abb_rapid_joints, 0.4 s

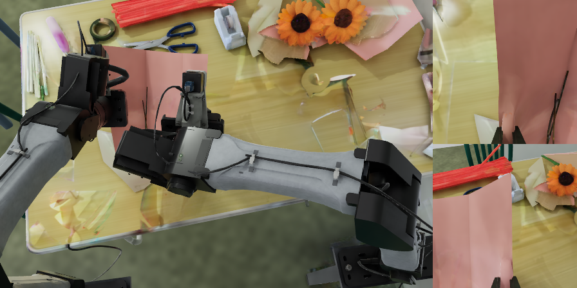R joints 67 115 98 -58 60 71, 301 23 192, 84 -22 -49, -24 -97 3, 8. L joints -20 86 59 -30 -10 -11, 367 206 127, 57 -2 -82, -9 -99 -4, 8. Camera -25 22 852, 36 -3 -93, -13 -99 -2
T_ROB_R: MoveAbsJ [66.7,115.3,97.8,-57.8,59.5,70.9], vmax, fine, tool0;
T_ROB_R: g_MoveTo 8.5;
T_ROB_L: MoveAbsJ [-20.2,86.5,59.2,-29.5,-10.1,-11.3], vmax, fine, tool0;
T_ROB_L: g_MoveTo 8.4;

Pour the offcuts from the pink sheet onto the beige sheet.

T_ROB_R: MoveAbsJ [69.8,114.8,95.0,-57.3,65.8,76.1], vmax, fine, tool0;
T_ROB_R: g_MoveTo 2.2;
T_ROB_L: MoveAbsJ [-20.9,80.0,52.3,-23.9,-11.4,-11.8], vmax, fine, tool0;
T_ROB_L: g_MoveTo 2.1;
